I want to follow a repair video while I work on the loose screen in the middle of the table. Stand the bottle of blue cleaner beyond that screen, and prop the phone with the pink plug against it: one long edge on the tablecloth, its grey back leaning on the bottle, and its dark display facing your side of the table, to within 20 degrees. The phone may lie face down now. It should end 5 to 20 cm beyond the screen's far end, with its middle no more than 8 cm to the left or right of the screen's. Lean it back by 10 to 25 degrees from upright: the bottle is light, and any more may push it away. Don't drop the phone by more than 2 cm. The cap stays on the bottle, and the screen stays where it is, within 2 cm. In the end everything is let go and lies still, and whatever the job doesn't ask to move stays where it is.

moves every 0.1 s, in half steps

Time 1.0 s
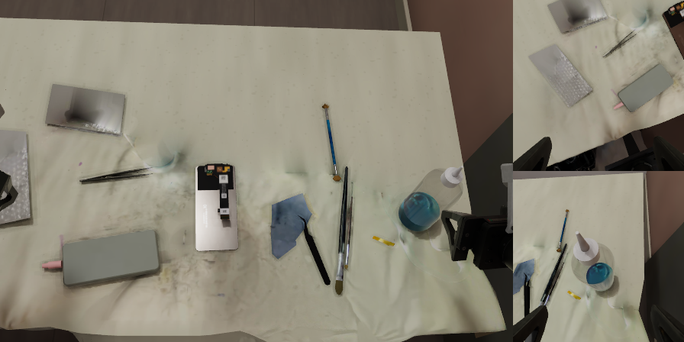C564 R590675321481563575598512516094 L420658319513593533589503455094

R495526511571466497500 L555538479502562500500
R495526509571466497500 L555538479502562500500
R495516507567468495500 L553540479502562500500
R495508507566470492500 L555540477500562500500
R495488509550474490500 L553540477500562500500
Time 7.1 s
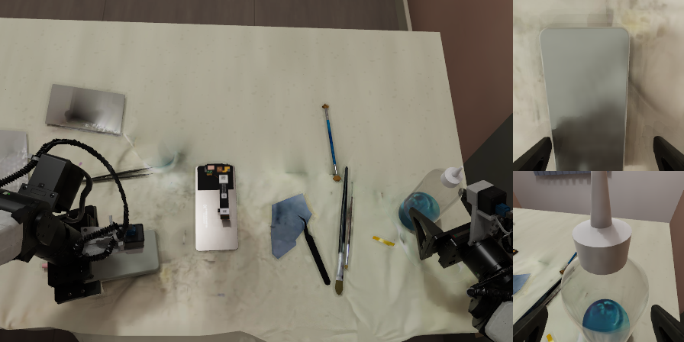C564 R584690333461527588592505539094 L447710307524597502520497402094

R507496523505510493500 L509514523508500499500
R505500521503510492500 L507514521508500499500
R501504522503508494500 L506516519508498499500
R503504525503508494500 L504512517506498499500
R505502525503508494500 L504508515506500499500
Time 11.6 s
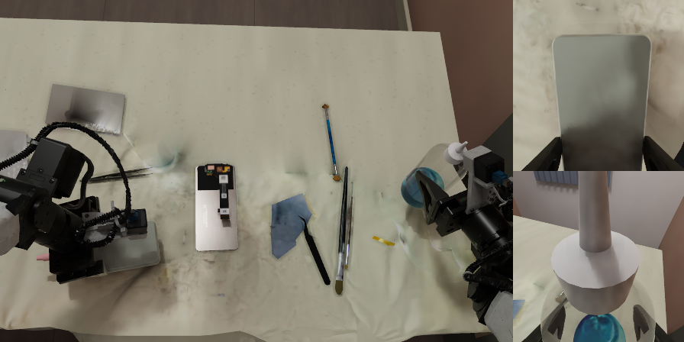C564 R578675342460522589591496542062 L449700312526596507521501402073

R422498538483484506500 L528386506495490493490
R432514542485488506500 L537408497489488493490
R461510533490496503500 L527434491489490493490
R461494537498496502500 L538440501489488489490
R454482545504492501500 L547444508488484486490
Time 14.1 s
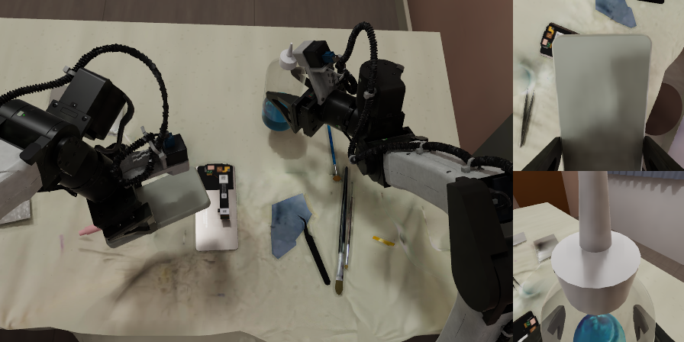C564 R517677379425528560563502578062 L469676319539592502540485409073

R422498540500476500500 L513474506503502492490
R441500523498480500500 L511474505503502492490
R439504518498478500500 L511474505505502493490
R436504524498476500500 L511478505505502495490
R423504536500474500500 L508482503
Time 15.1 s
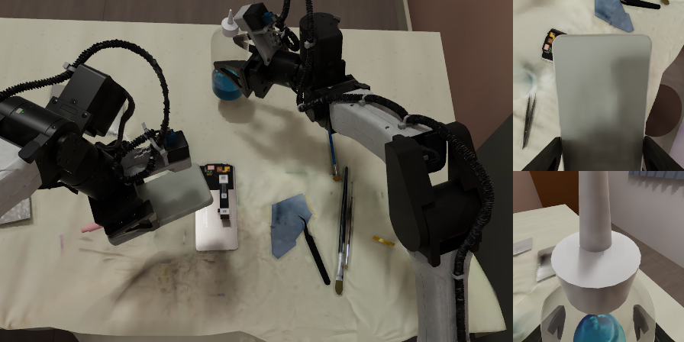C564 R494680394415527545547503588062 L470674320541591503539486409073

R468550498498484498500 L504488502
R478544495500486498500 L502494500
R486528496502488500500 L502494500
R488516498506490501500 L502494500
R488510496508490503500 L502496500
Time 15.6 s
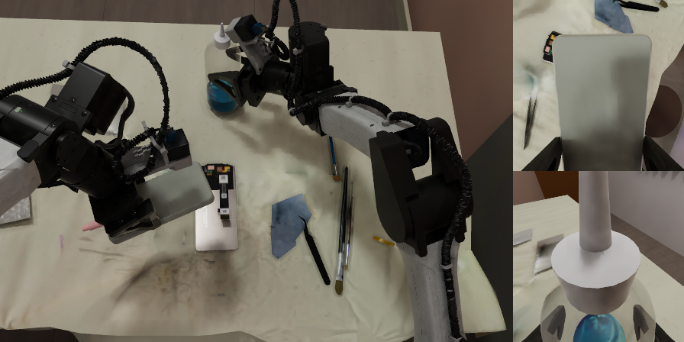C564 R492689394414531542545506589062 L471674320541591503539486409073

R490508497508490503500 L500496500
R490512497508490503500 L500496500
R490512497508490503500 L500496500
R490516497508490503500 L500496500
R490518497508490503500 L500496500
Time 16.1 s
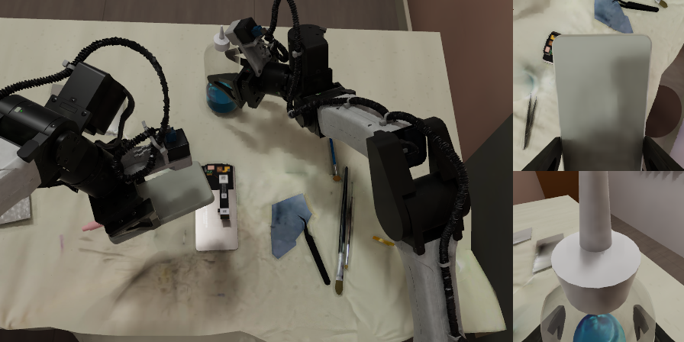C564 R491690394414530541545505589062 L471673320542591503539486409073

R493518495506490501500
R493516495504492501500
R495516493504492501500
R495516495504492501500
R495518495504492501500
R495516493502492500500
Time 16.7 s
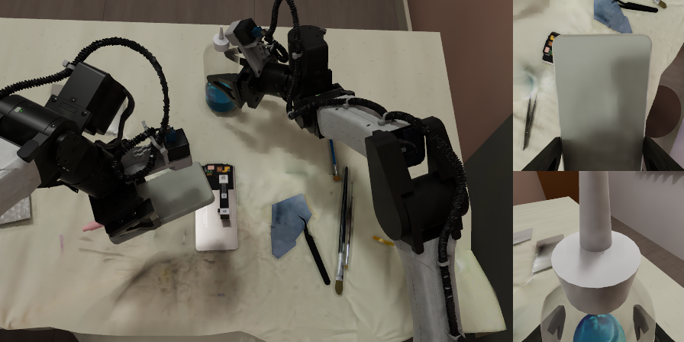C564 R491690395413528541544504590062 L471673320542591503539486409073

R495516493502492500500
R495516493502492500500
R495516493502492500500
R495516493502492500500
R495516493502492500500
R495516493502492500500
R495516493502494500500
R497516496
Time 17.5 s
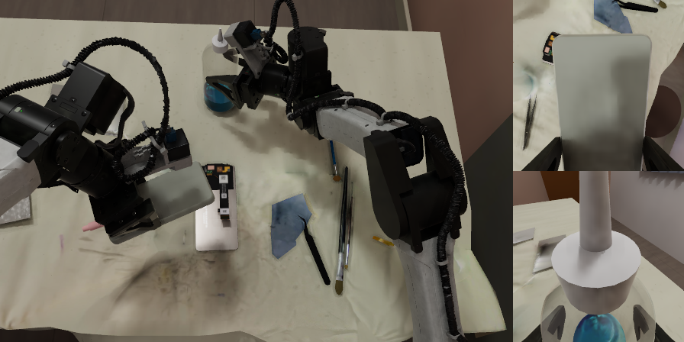C564 R490690394412527540542502591062 L471673320542591503539486409073

R498514498
R500514498
R500514498
R500516498
R500514498
R500514498
R500514498
R500514498
R500514498
R500514498
R500514498
R502514498494500497533
R502514498494500497533
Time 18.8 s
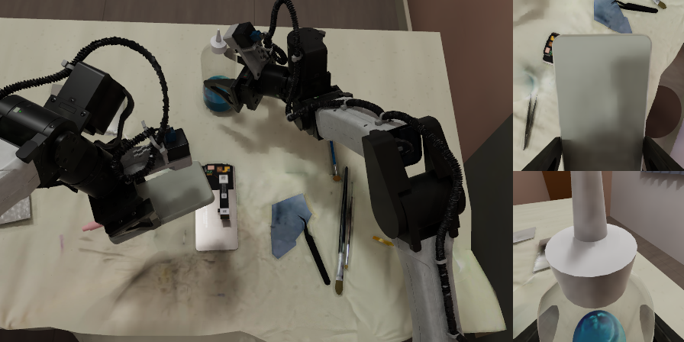C564 R490692394412527539541502591084 L471673320542591504539486409073

R502510498496500498520
R500494498
R500484500
R500484500
R524476489
R547470480
R573462467
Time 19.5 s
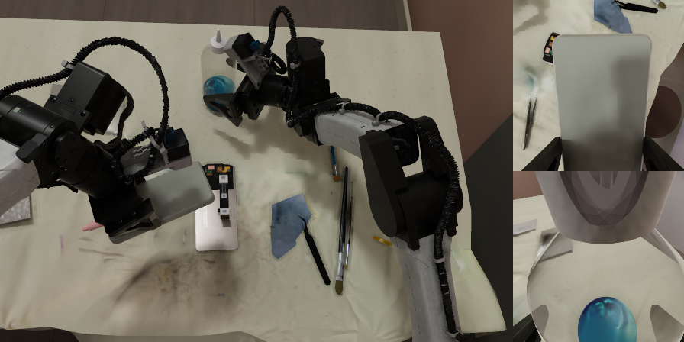C564 R492699390412531536540507592094 L471673320542591504539486409073

R585434463510500501500
R594398472520500505500
R578380462536494503477
R560388443548486500477
R529406429557480497487
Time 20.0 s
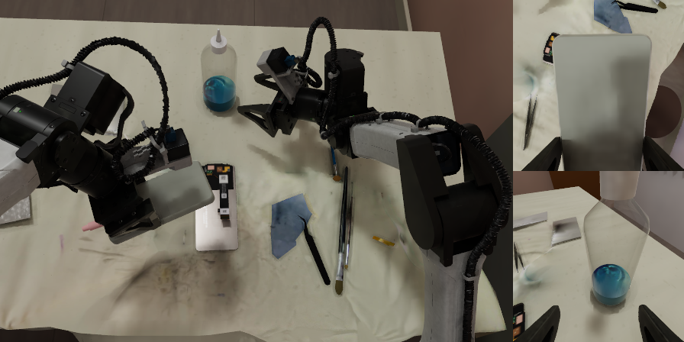C564 R506694381412531535537501593072 L471673320542591504539486409073

R511416429563478496500
R502420436565478496500
R500418437567478496500
R496416435569478497500
R493416431569478495500
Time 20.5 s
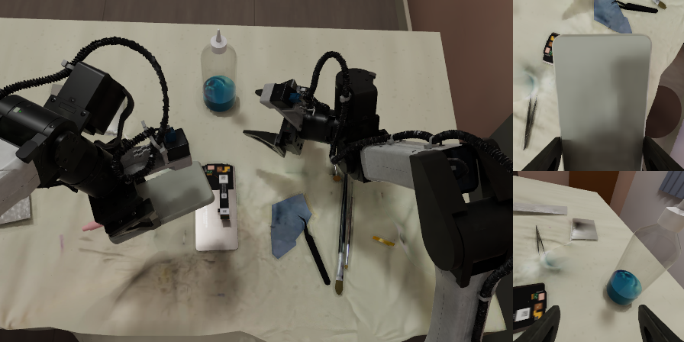C564 R507690369409526531524473593072 L471673320542591504539486409073

R487418426569476495500
R487420426569476495500
R491426426567478496500
R493430427567478496500
R493432427565478496500
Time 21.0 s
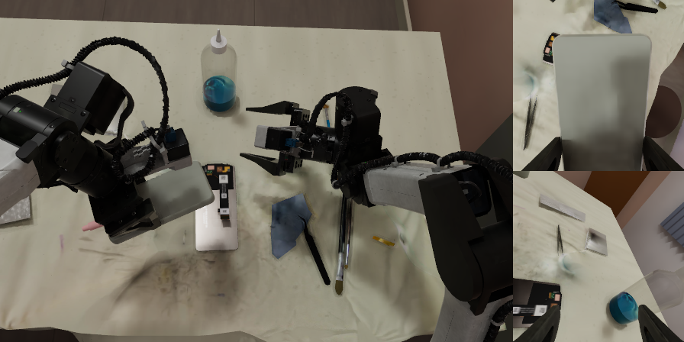C564 R504684356406522525509444582072 L471673320542591504539486409073

R491434426565478494500
R492434424565478494500
R494438423563478494500
R494444423561478494500
R496450421559478493500
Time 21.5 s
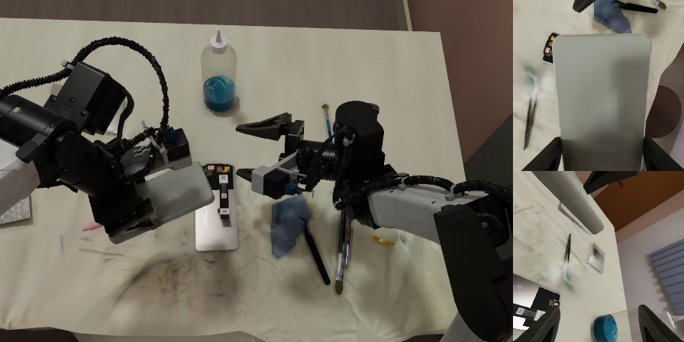C564 R501678344404519519495419559072 L471673320542591504539486409073

R496456419557478493500
R498462419553478493500
R502472440539484493500
R503478444533486492500
R505482446529488494500
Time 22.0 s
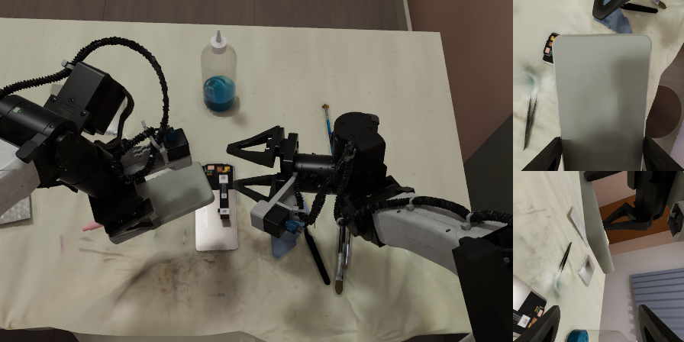C564 R499673334402518512486406532072 L471673320542591504539486409073

R505484442527490493500
R506482450521492495500
R507484459519494494500
R509486465515496496500
R509490463515496496500
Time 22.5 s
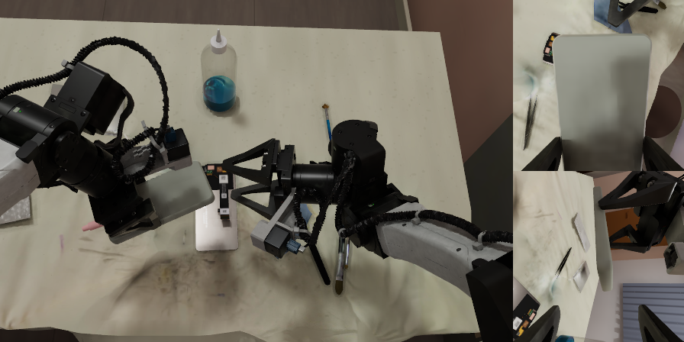C564 R499671328402519509482403518072 L471673320542591504539486409073

R507490463513496496500
R509488465513496496500
R508488467513498496500
R510490473509500495500
R511494477504500497500
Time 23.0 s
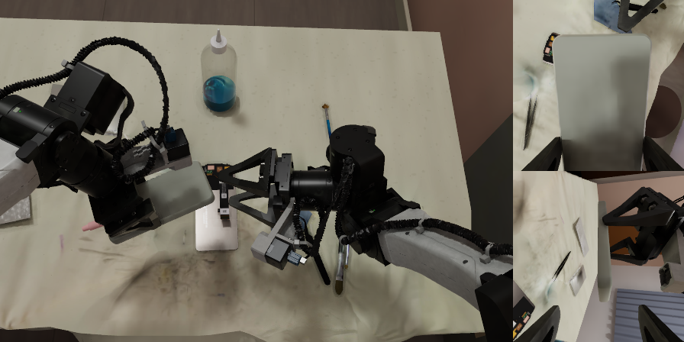C564 R498670324402520506481402510072 L471673320542591504539486409073

R512496483
R512494485
R512494485
R512494485
R512494485
R512494485
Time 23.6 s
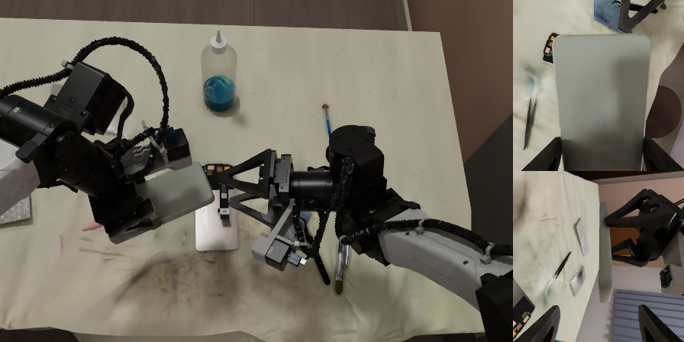C564 R498671324402520506480402509072 L471673320542591504539486409073

R512494485
R509492489
R506494497
hold
R502504502
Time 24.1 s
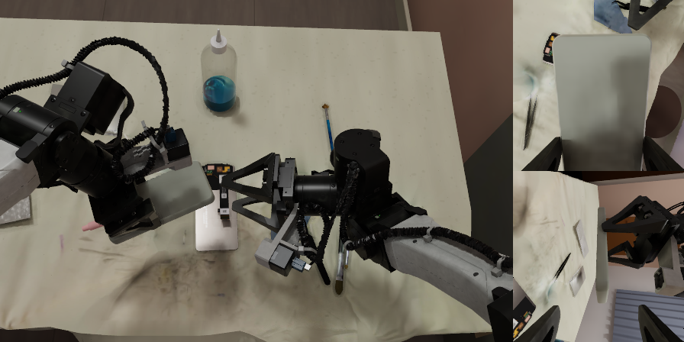C564 R499669322402520506480402509072 L471673320542591504539486409073

R502504502
R502502502
R502502502
R502502502
R502502502
R502502502
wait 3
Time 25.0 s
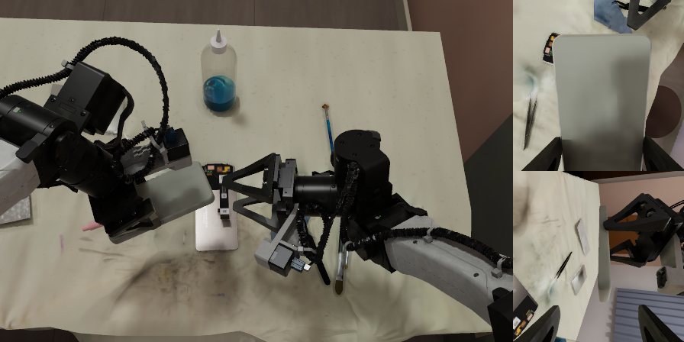C564 R499670322403521507480403510072 L471673320542591504539486409073

hold
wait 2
R473502503
R451504504
R453502506
R449500520
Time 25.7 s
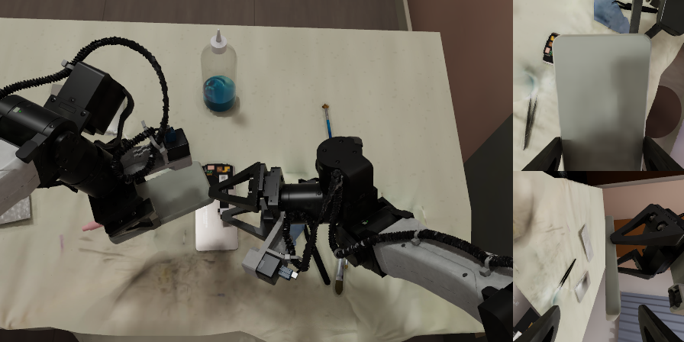C564 R495673319403524504477403511072 L471673320542591504539486409073

R452488530505506505500
R448482532507506507500
R460482527507504507500
R466482528507504507500
R468482528507504509500
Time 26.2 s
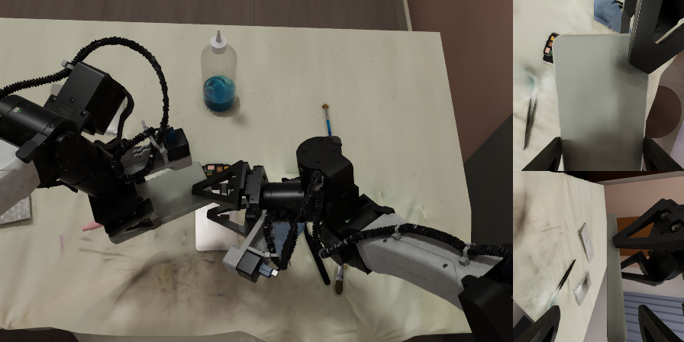C564 R489674321403525506476404511072 L471673320542591504539486409073

R464482526507504509500
R465484524505502509500
R467482522505502509484
R467480524507502509484
R469482522507502507491
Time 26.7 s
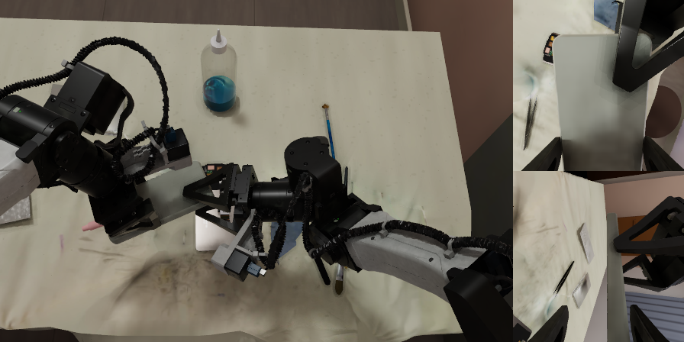C564 R485675321403525506476404511056 L471673320542591504539486409073

R473482523507502507500
R479482522505502507500
R483482522505502507500
R483484520505502507500
R483484520505502507500
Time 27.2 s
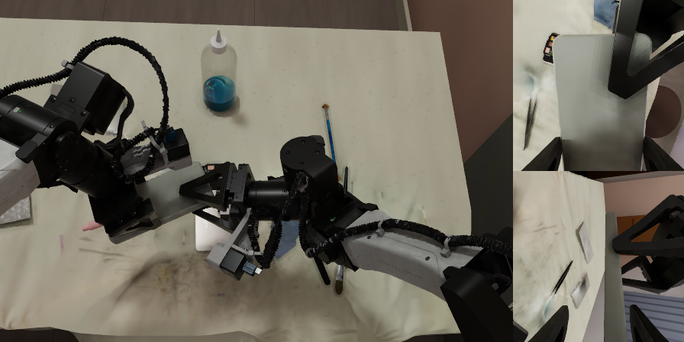C564 R484674322403525507476404511056 L471673320542591504539486409073

R484484518505502509500
R484484518505500509500
R484484518503500506500
R486486518503500506500
R486484518503500506500
R486484516503500506500
R486486516503500506500
R486486516503500506500
R486484516503500506500
R486484516503500506500
R486484516503500506500
R486484516503500506500
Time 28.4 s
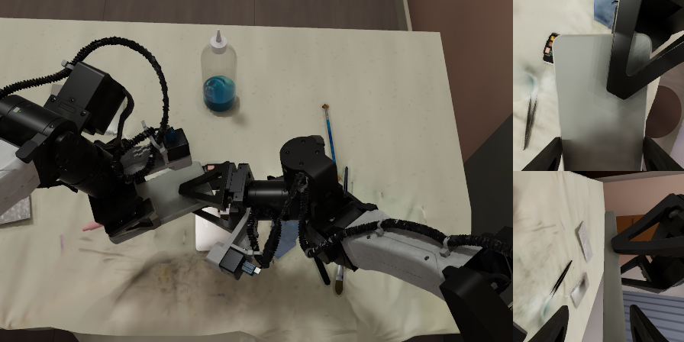C564 R484674322403524507476403511056 L471673320542591504539486409073

R486484516503500506500
R488486515503500506500
R493490509503500504500
R495494505
R498494504
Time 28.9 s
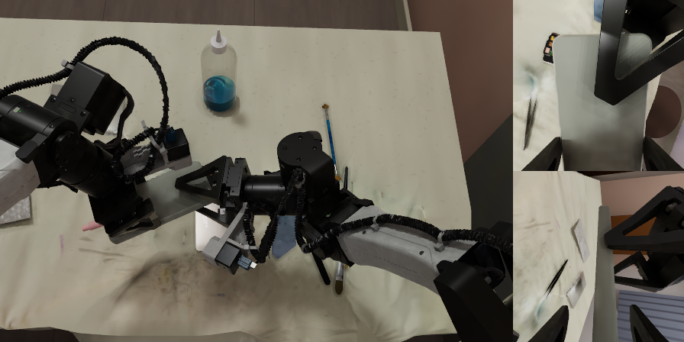C564 R482673324403523508478403510056 L471673320542591504539486409073

R498494504
R498496504
R498496504
R498496502502500502460
R498496504502500502460
R498496504502500502463
R498500502500500500483
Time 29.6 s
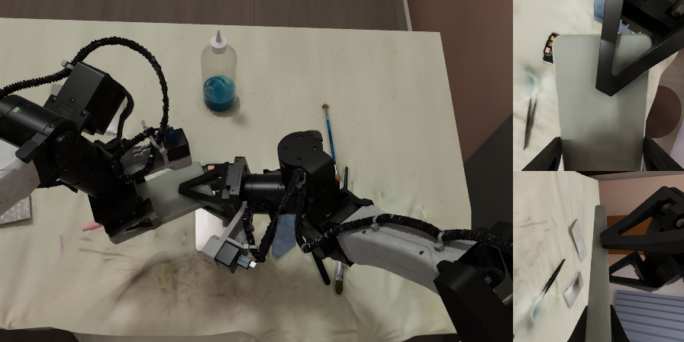C564 R482672324403522508479403509014 L471673320542591504539486409073

R500504502498500500487
R500504502498500500487
R500504502498500500487
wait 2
L500500500498500500521
L500500500498500500521
L502500500500500500515
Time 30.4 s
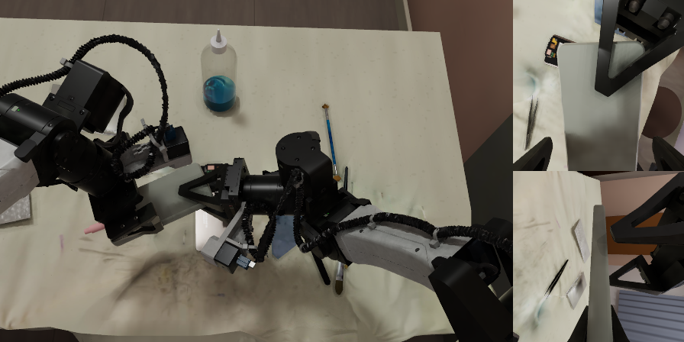C564 R482674324403523507478403511014 L471672320543590504538486409092

R500490500 L501506496
R500484500 L499508496
R500484500 L497508496
R500484500 L485480494
R500484500 L470454494
R500484500 L471450492
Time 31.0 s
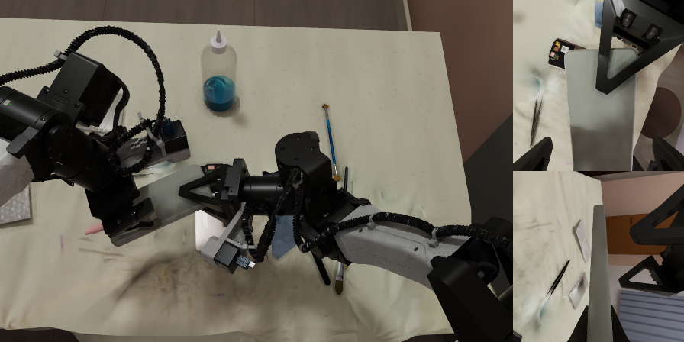C564 R482674324403523507478403511014 L470667322544590506539488409092

R500484500 L458446484498498502500
R500484500 L447452473496494503500
R500486500 L439446472498492504500
R500486500 L453462476498494504500
R505490511494502501490 L447470473500490502500
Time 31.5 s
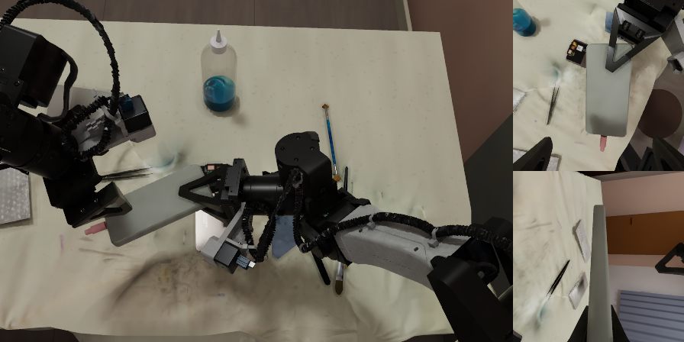C564 R482674324403523507478403511014 L462655320544589513544491411092

R509492523482506500490 L437478470502484500500
R512494530474508501490 L429478473506480501500
R516500534468510500490 L425478468508476499500
R521510537460510497490 L426486466508474501500
R518516531460506497490 L433500471502476500500
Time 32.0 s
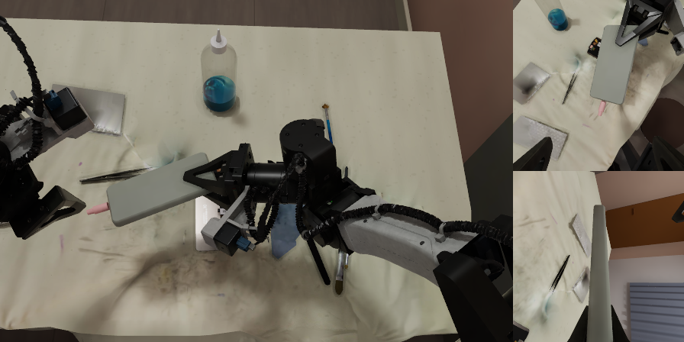C564 R484672330404524511479406526014 L447645316542585531559500419092

R518522533454506496490 L460512479498488502500
R518532535446506495490 L483522488492498501500
R521538539440508492490 L497530494488502502500
R523538541439508492490 L499532496488502502500
R525538538436508494490 L496532498488500502500
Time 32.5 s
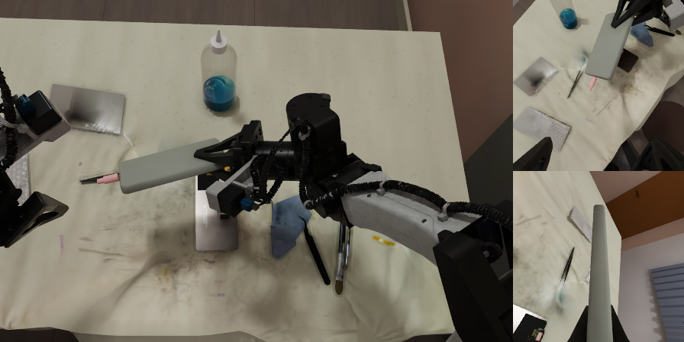C564 R487673339405529513481416552014 L444643315541584535562502421092

R524538535434508494490 L496532498488500502500
R524542533432508493490 L496532498488500502500
R524540533432508495490 L496532498488500502500
R526540532432508495490 L496532498488500502500
R526542530432508495490 L496526498490500501500
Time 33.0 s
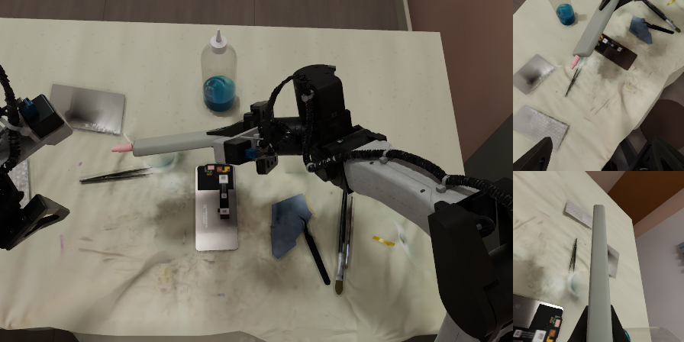C564 R491676349407535512487438578014 L444645314541585533562500421092

R527540528432508495490 L498516502494500501500
R525540525430508497490 L498510502
R525540525430506497490 L500506502
R525540525428506497490 L500506502
R527542524428506499490 L500506502
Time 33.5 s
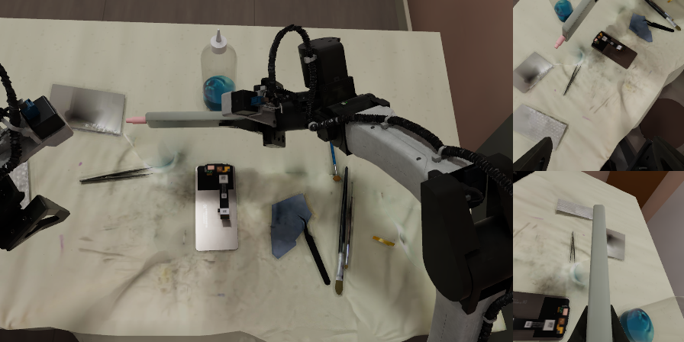C564 R495679360409541509494467594014 L444646314541585532562500422092

R528542520428508499490 L500506502
R528542518426508499490 L500506502
R526540517426508499490 L500506502
R526550519427506501490 L500504500
R526562515431506501490 L500504500
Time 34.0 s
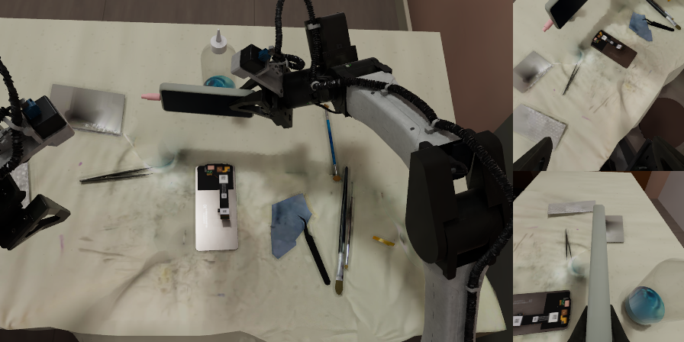C564 R499682371411546505504498600014 L444647314541586531562499422092

R522562503441502503490
R517562494451500502490
R510552487461498505490
R505544489469496506490
R505540489473496509490
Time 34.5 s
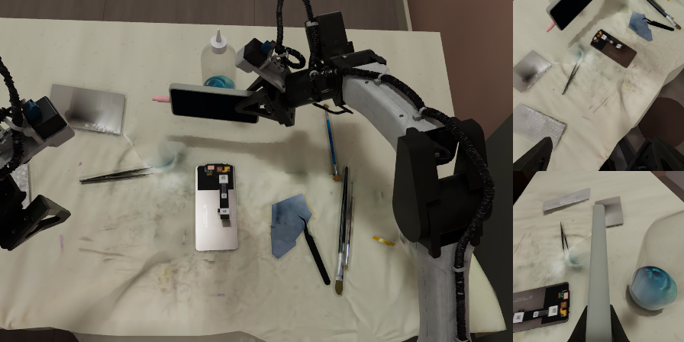C564 R501691374413549500509515598014 L444647314541586531562499421092

R505534491477496509490
R507532489477496509490
R505532489479494509490
R505532489481494510490
R506534487481494510490
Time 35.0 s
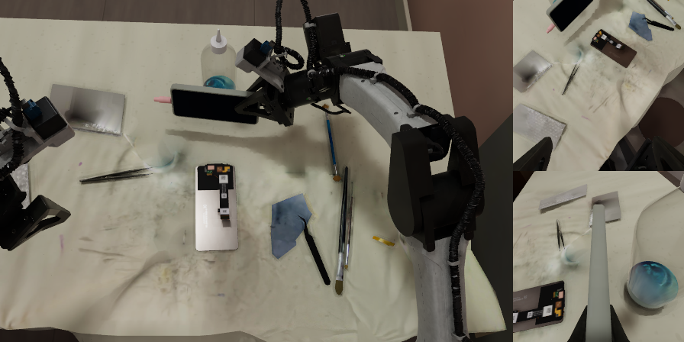C564 R501694376413550500510518598014 L444647314541586531562499421092

R506532485481494510490
R506526485483494510490
R506520485483494510490
R506516485483494510490
R506516483483494510490
